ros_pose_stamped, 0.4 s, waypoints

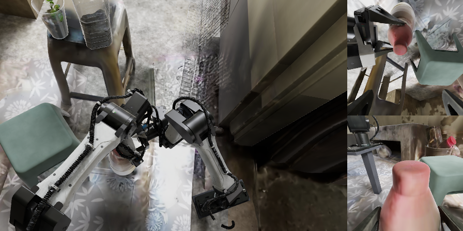R 295 -2 309, -21 98 -6, 98 21 -1, 74. L 291 23 471, 22 11 -97, -41 91 1, 94. Camera 44 26 1244, 32 -25 -91, -30 -94 16
right_pose: {position: {x: 0.2952, y: -0.0019, z: 0.3091}, orientation: {x: -0.462, y: -0.564, z: -0.427, w: 0.535}}
right_gripper: {position: 0.0735}
left_pose: {position: {x: 0.2911, y: 0.0228, z: 0.4706}, orientation: {x: -0.208, y: 0.970, z: 0.032, w: 0.122}}
left_gripper: {position: 0.0940}

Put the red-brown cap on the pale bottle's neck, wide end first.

right_pose: {position: {x: 0.2951, y: -0.0014, z: 0.2821}, orientation: {x: -0.463, y: -0.564, z: -0.427, w: 0.534}}
right_gripper: {position: 0.0635}
left_pose: {position: {x: 0.2912, y: 0.0227, z: 0.4704}, orientation: {x: -0.208, y: 0.970, z: 0.032, w: 0.122}}
